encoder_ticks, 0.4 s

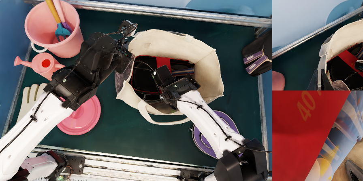R joints 34 109 80 -57 34 -13, 356 -182 88, 36 -45 -82, 60 -56 57, 97. L joints -32 92 88 -27 -8 7, 426 68 300, 80 -33 -51, -47 -86 -18, 8. Camera 150 7 803, 25 2 -97, 11 -99 1
2430,3287,2960,1397,2438,1898,97,1689,3098,3053,1743,1959,2127,8

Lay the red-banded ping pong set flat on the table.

2418,3269,2938,1437,2454,1862,97,1691,3093,3048,1725,1944,2127,0
